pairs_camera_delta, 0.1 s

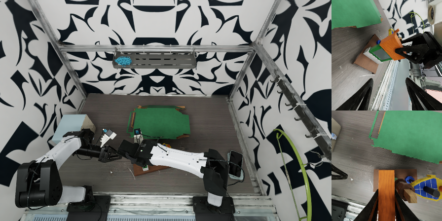R -119 206 778, -14 13 98, 97 -18 16, 26. L -232 224 776, 91 28 30, 34 -10 -94, 73. Camera 914, 1 -62 -78

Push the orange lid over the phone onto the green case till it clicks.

R: grip=-26 | L: position x=+7 y=-10 z=+30 rotation rx=-3.5 ry=-1.4 rz=-7.7 grip=-37
